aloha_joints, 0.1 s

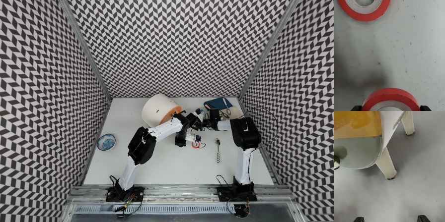R joints 8 124 67 13 -60 -21, 439 -97 48, 23 90 -36, 88 -35 -31, 51. L joints -48 123 103 -66 2 52, 285 -18 64, 1 -7 -100, -98 18 -3, 51. Camera -115 65 882, 63 1 -78, 0 -100 -1
[-0.839, 2.152, 1.802, -1.153, 0.028, 0.909, 0.57, 0.135, 2.157, 1.161, 0.232, -1.055, -0.358, 0.57]

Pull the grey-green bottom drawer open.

[-0.864, 1.933, 1.611, -1.090, -0.051, 0.983, 0.50, 0.227, 1.938, 0.889, 0.572, -0.839, -0.213, 0.57]
